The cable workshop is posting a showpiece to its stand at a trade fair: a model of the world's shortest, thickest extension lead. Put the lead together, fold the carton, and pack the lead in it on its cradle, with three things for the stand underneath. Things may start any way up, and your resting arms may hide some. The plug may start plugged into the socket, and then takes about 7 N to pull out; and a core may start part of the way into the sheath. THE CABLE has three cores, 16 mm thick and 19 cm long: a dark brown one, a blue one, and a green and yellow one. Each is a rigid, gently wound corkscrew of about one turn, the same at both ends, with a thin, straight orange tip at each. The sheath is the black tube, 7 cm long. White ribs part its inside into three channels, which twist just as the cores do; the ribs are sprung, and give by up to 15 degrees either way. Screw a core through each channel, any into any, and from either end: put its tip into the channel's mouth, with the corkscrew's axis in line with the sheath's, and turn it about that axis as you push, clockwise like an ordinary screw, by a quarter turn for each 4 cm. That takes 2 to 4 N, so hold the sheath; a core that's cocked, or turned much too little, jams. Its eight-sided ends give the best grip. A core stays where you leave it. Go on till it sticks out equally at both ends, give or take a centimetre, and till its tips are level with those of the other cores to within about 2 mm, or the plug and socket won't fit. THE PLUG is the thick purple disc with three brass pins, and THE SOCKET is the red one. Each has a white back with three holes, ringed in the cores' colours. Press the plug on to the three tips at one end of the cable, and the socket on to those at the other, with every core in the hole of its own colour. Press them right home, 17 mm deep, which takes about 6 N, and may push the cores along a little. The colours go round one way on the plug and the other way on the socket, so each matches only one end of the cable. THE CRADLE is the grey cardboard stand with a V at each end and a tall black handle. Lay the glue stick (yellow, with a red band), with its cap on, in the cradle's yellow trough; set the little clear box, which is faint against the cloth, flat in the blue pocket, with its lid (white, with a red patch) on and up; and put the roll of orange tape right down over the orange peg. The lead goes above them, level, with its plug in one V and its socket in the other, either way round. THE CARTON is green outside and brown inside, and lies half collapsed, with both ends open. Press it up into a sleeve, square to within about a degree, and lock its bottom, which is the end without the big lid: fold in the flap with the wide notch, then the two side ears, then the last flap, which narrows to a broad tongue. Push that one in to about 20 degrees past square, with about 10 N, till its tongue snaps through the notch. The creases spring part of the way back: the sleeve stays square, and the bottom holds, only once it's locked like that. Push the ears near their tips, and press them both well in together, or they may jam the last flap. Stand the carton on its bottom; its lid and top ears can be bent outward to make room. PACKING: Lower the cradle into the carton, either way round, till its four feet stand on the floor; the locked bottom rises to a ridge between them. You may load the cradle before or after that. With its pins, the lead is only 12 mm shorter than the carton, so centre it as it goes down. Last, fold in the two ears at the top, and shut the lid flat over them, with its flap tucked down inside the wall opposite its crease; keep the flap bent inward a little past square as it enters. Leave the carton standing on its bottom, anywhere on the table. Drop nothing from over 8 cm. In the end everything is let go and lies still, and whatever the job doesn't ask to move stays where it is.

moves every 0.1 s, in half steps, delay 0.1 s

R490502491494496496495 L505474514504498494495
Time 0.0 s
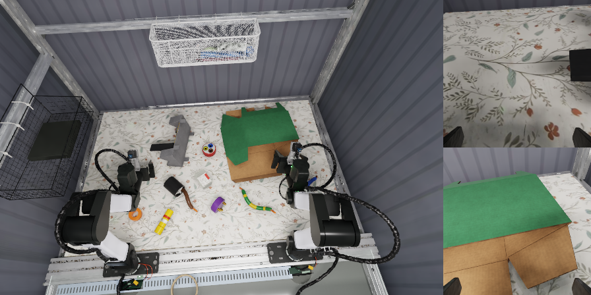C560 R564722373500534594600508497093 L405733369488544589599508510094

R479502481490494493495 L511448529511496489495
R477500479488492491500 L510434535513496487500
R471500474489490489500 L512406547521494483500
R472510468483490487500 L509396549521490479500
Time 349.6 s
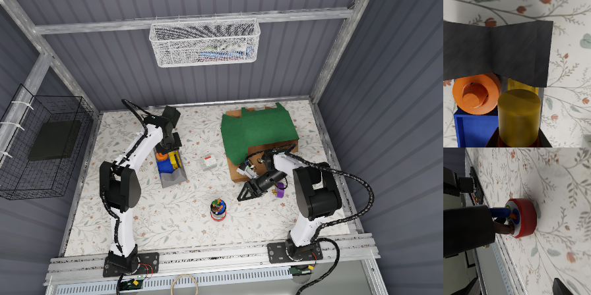C560 R515724321424551460539586534061 L441725377493598517594501534028

L501514520508502500500
L499520514
L499520512
L499520512
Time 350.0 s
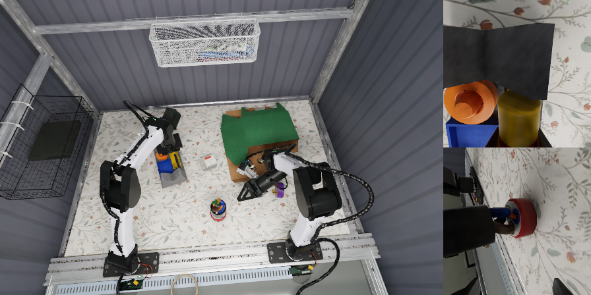C560 R515724321424551460539586534061 L441727378493598519594500534028

L497520514502502502500
L497516512
L499514510
L502510508
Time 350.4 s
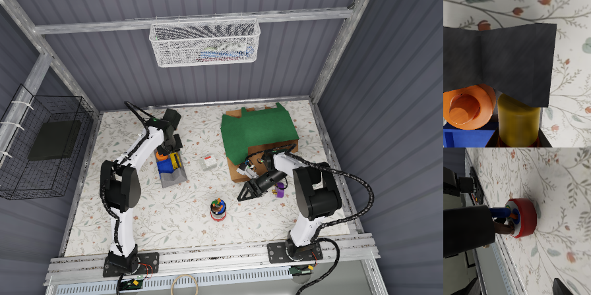C560 R515724321424551460539586534061 L441728378494598520594499534028

L502508504
L500508506
L500508506
L498508506
L500508506
L498508506
L498508506
L498508506
L498508506
L498508506
L498508506
L500508506
L500508506
L500506506
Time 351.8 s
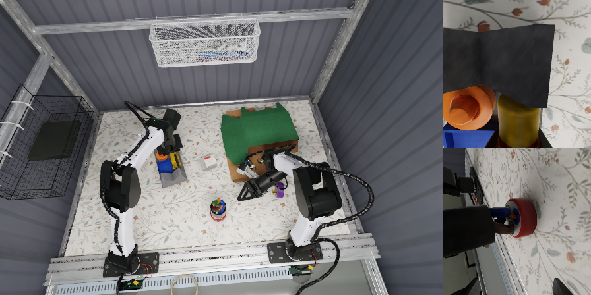C560 R515724321424551460539586534061 L441728378494598520594499533028

L498506508500498500500
L497506510
L499510510
L502514508
L502522506
L500526504
L500528500
L498530498
L498528498
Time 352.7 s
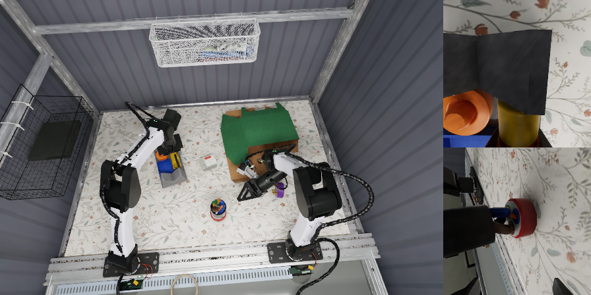C560 R515724321424551460539586534061 L441729379494598521594499533028

L500526498
L498528496
L500524494
L500522494
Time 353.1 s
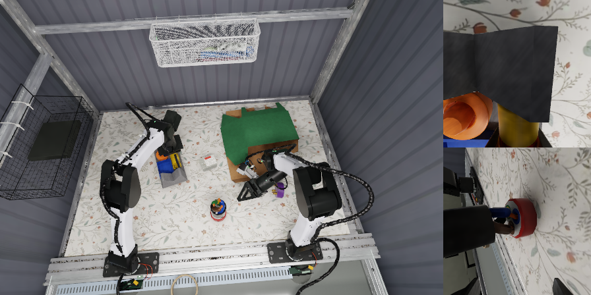C560 R515724321424551460539586534061 L441731379494598521594499533028

L500518492
L500516492
L500514492
L500510492
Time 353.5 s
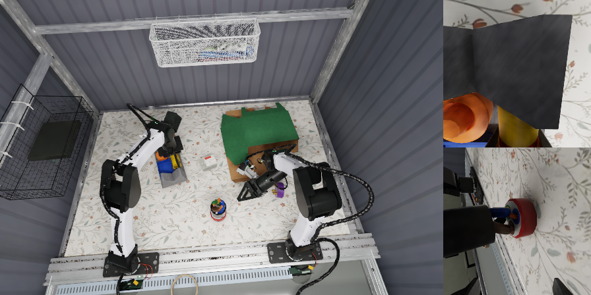C560 R515724321424551460539586534061 L441732378494598520594499533028

L500508494
L500506496
L502502498
L502502498
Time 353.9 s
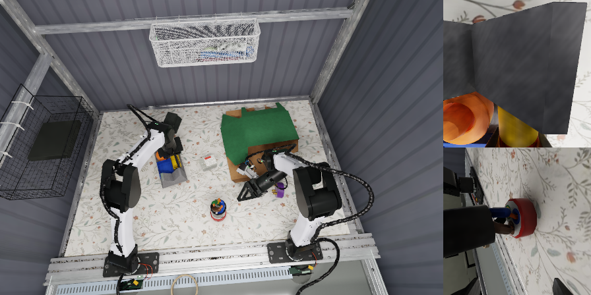C560 R515724321424551460539586534061 L441733378494598520594500533028

L502502496
L502502496
L502502496
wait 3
L500500500500498500514
L500498500500498500510
L500498500500498500505
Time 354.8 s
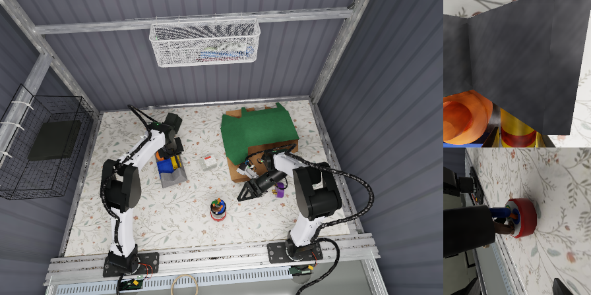C560 R515724321424551460539586534061 L441733377493598519594500534040

hold
hold
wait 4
L500472502
L500446504504500500500
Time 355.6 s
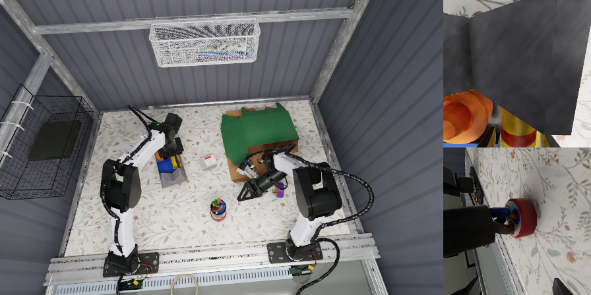C560 R515724321424551460539586534061 L441733377493598519594500534039

L500424506
L500414502
L498412496
L496414492498500500500
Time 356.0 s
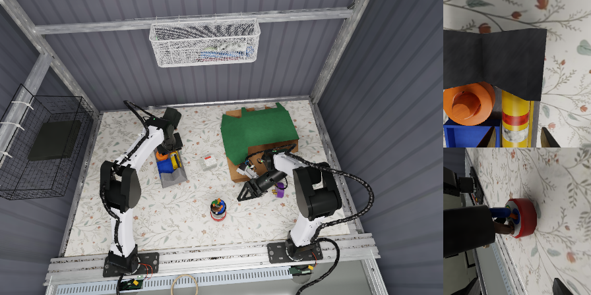C560 R515724321424551460539586534061 L442723379493598521594499534039

L497434488
L497456486492500502500
L495486484490500503500
L497498488492500502500
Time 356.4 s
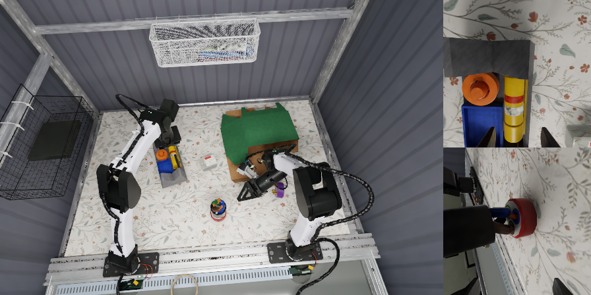C560 R515724321424551460539586534061 L441713379494597522594498534039

L496510492494500502500
L498514494
L498514496
L498514496
L498512496
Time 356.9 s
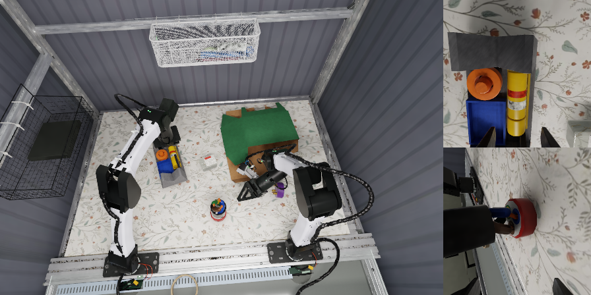C560 R515724321424551460539586534061 L441713378493598521594499534039

L498512498
L498512496
L498512498
L498512498
L498510498
L500510498
L498510498
L498510498
L500510498
L498510498
L512502497496512498540
L524494497496524496540
L536490498496538496525
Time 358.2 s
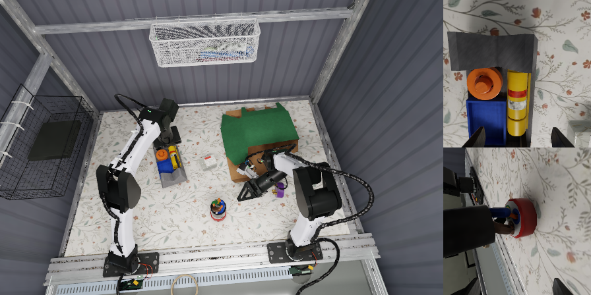C560 R515724321424551460539586534061 L442713377493598520595500532077

L546488500496548494505
L552490507500554494500
L554498511500556494500
L555506515502558494500
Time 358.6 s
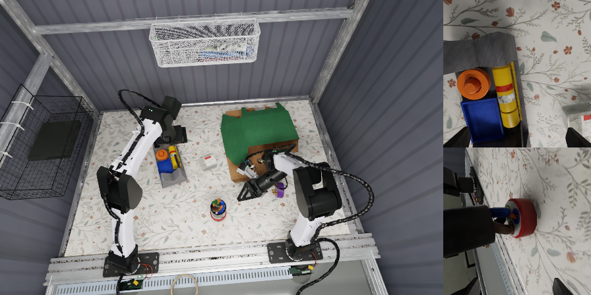C560 R515724321424551460539586534061 L448708378500597523599498510082

L559508519504558494500
L559524517504558494500
L559536515502558494500
L557540513504558494500
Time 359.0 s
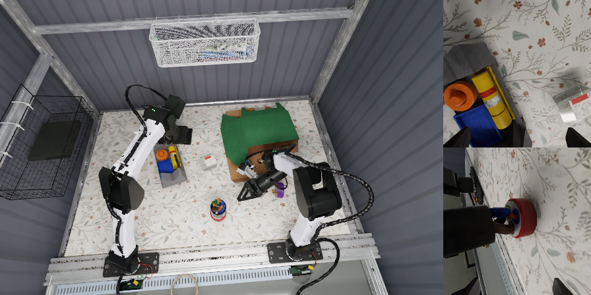C560 R515724321424551460539586534061 L455707379508596526599496485082

L558544511504558494500
L558542507506560494500
L560528509510560493500
L560526507513560491500
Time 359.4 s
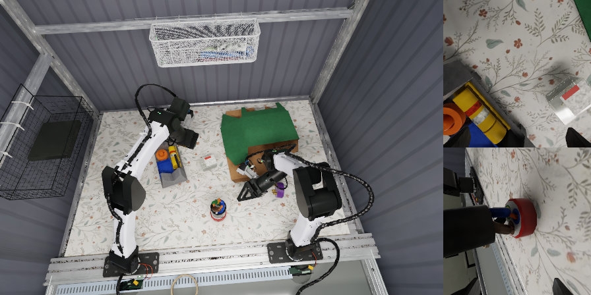C560 R515724321424551460539586534061 L461711378514596525592497460082

L560520503515560491500
L558522497515560489500
L556516493517560489500
L555510487517560487500
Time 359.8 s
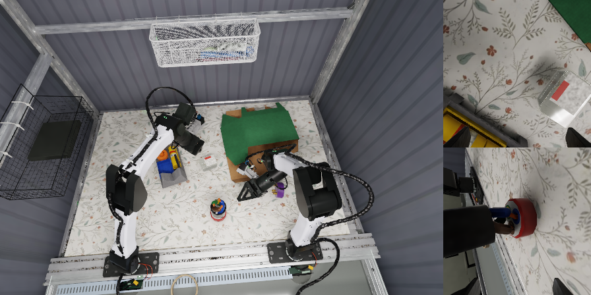C560 R515724321424551460539586534061 L467718376521595522578497437082

L555504485519560485500
L553502479519560483500
L549504475519558483500
L541498482517546483500
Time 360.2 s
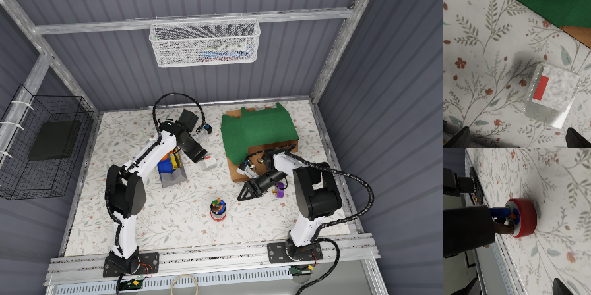C560 R515724321424551460539586534061 L472723371529594518559498420082

L537494484515540483500
L533490488515534483500
L531492486513530485500
L529492487511526487500
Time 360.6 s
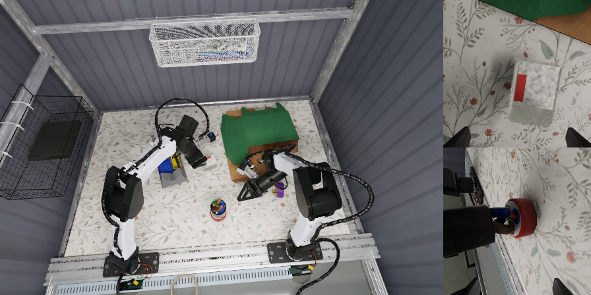C560 R515724321424551460539586534061 L474725368534593517547499412082

L529490489509524486500
L525490489507522486500
L522490491507518486500
L520486495507516486500
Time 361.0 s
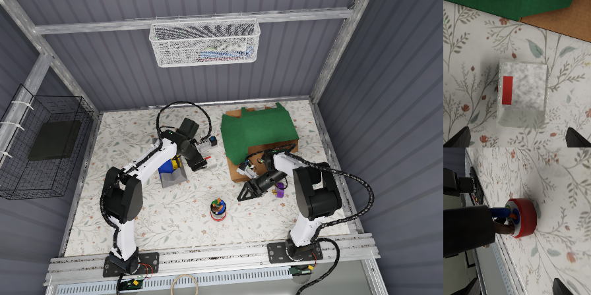C560 R515724321424551460539586534061 L475726366536592515540500408082

L520484497507512486500
L516486501505508490500
L510492503502506492500
L510492503500504492500
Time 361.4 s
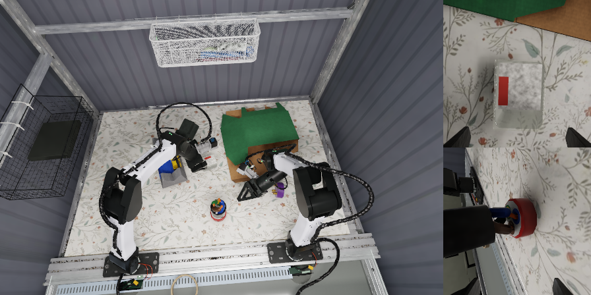C560 R515724321424551460539586534061 L475726366537592516539500408082

L510492503500504492500
L510492503500506492500
L510492501500506492500
L512492501500506492500
L512492501500506492500
L512492501500506492500
L512492501500506492500
L512492501500506492500
L512492501500506492500
L512492501500504492500
L510492503502504494500
L508494504
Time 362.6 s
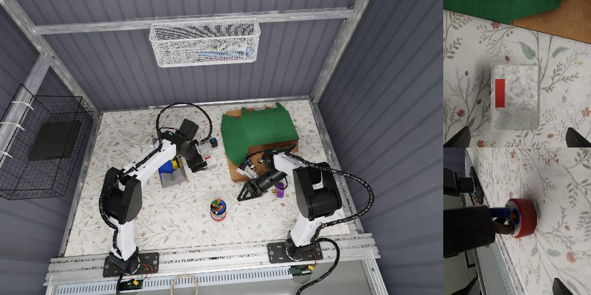C560 R515724321424551460539586534061 L476726365539591514537499407082

L506494504
L506494504
L506494504
L504494504
L504494506
L504494504
L504494504
L504494504
L504494504
L504494504
L508512506
L512528509500498500500
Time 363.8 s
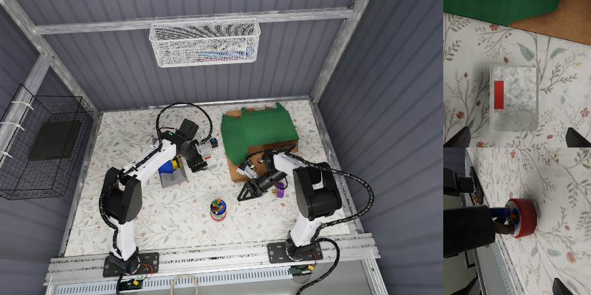C560 R515724321424551460539586534061 L477726366539591515536500407082

L516542509
L514558509
L514570507496496504500
L510580505494496506500
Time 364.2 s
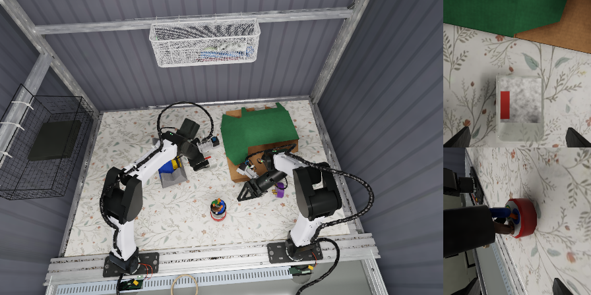C560 R515724321424551460539586534061 L479727368541589518536502407082

L504568500492496506500
L504564502494496506500
L502558502494496506500
L504560500494496506500
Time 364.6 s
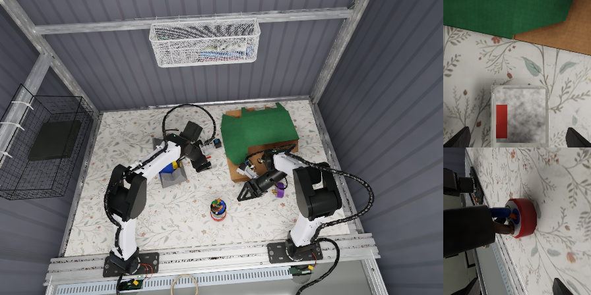C560 R515724321424551460539586534061 L481731369542589518535502406082

L500558496492496508500
L498558496492494508500
L496556496492494508500
L494554498492494508500
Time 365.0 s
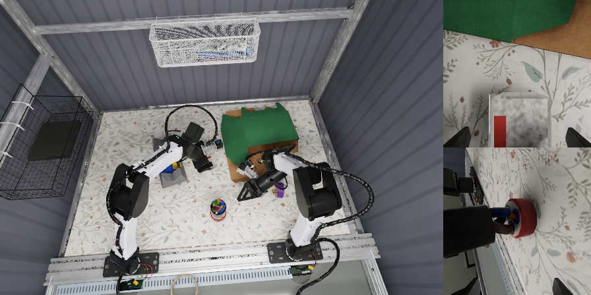C560 R515724321424551460539586534061 L482733369542589518535502406082

L492552496492496508500
L490542493492496508500
L492530494494496506500
L492530494494496506500
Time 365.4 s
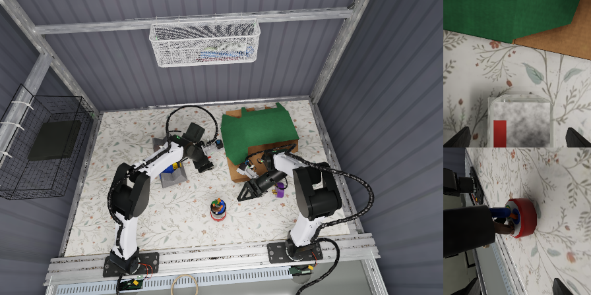C560 R515724321424551460539586534061 L482734369542589518536502407082

L492530494494496506500
L492530494494496506500
L492530494494496506500
L492530494494498506500
L492528496494498506500
L494522498496498504500
L494516498
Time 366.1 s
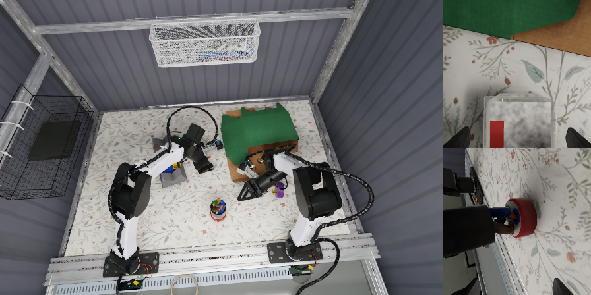C560 R515724321424551460539586534061 L482736369541590516536500407082

L494514498
L496512500
L496510500
L496508502
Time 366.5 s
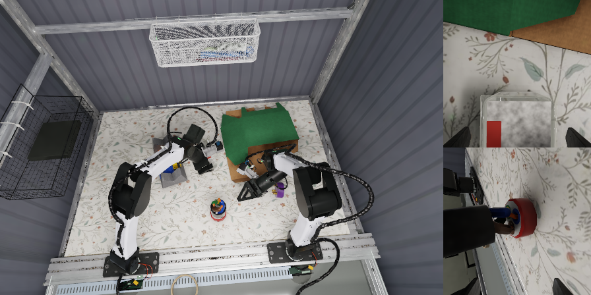C560 R515724321424551460539586534061 L482736368541590516537500407082

L496508502
L496508502
L496508502
L496508502
L498508502
L498508500
L498508500
L498506500
L498506500
